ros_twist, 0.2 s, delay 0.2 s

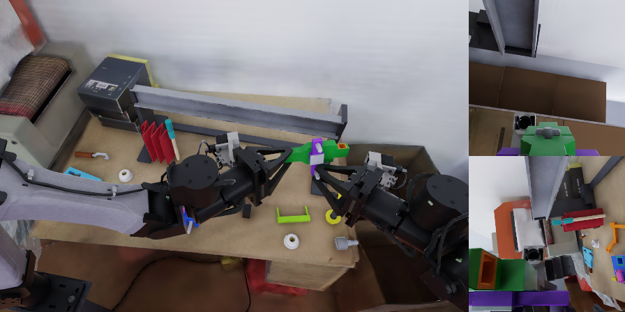R 253 -149 224, 53 84 -13, -14 -6 -99, 25. L 268 -78 242, 67 -74 0, 12 12 99, 24. Camera -49 -39 673, 57 10 -81, 17 -99 0

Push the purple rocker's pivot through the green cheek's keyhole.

right_twist: {linear: {x: 0.024, y: 0.005, z: 0.018}, angular: {x: 0.07, y: -0.09, z: -0.07}}
right_gripper: {position: 0.026}
left_twist: {linear: {x: -0.001, y: -0.001, z: -0.002}, angular: {x: 0.00, y: -0.02, z: 0.00}}
left_gripper: {position: 0.010}
